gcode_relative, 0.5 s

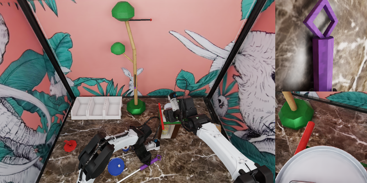R 426 -164 237, 71 23 -66, 31 -95 0, 74. L 217 -32 20, -38 -37 -84, -75 -41 52, 18. Camera -48 15 882, 70 1 -71, 0 -100 -1

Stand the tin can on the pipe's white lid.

T1 G91 G1 X-0.3 Y0.3 Z0.0 A0.0 B0.0 C0.0 S33.3
T2 G91 G1 X1.0 Y0.3 Z-0.4 A0.2 B-0.2 C0.3 S13.2
